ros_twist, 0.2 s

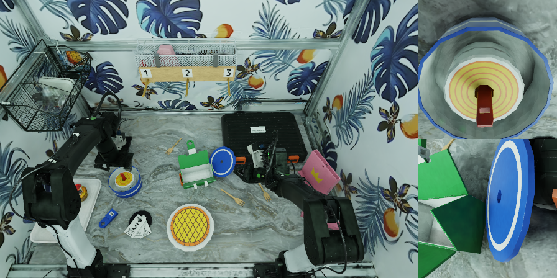R 349 -177 103, 49 68 -55, 34 -73 -59, 27. L 350 284 126, 0 -1 -100, -4 -100 1, 82. Camera -127 -58 898, 63 0 -78, -1 -100 0

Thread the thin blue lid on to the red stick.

right_twist: {linear: {x: 0.015, y: -0.080, z: -0.028}, angular: {x: 0.52, y: -0.08, z: -0.28}}
right_gripper: {position: 0.028}
left_twist: {linear: {x: 0.000, y: 0.000, z: 0.000}, angular: {x: 0.00, y: 0.00, z: 0.00}}
left_gripper: {position: 0.082}
